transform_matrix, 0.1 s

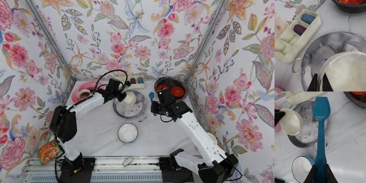R 266 -172 239, 52 28 -80, -3 -94 -35, 19. L 440 27 173, 60 -41 -69, -74 -62 -27, 9. Camera -125 -64 872, 64 0 -77, -1 -100 0
right matrix: 0.851 -0.032 0.525 0.266 -0.210 -0.936 0.282 -0.172 0.482 -0.350 -0.803 0.239; gripper: 0.019
left matrix: 0.318 -0.736 0.598 0.440 -0.665 -0.623 -0.413 0.027 0.676 -0.266 -0.687 0.173; gripper: 0.009

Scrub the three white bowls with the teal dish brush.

right matrix: 0.909 -0.162 0.383 0.245 -0.302 -0.891 0.340 -0.149 0.286 -0.425 -0.859 0.256; gripper: 0.000
left gripper: 0.000
